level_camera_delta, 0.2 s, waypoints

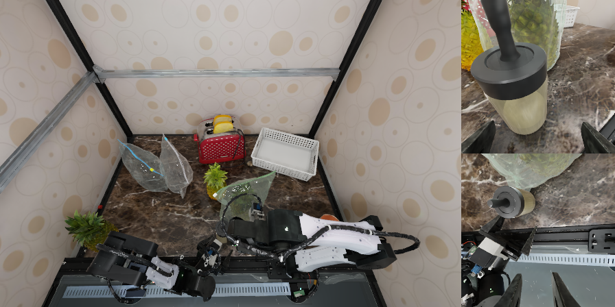R 56 670 170, -23 96 15, 96 25 -11, 33. L -36 838 205, 53 31 79, 82 6 -57, 92. Camera 883, 0 77 64, 100 -1 0

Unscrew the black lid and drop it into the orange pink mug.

R500500500500500500499 L489491511505483490501
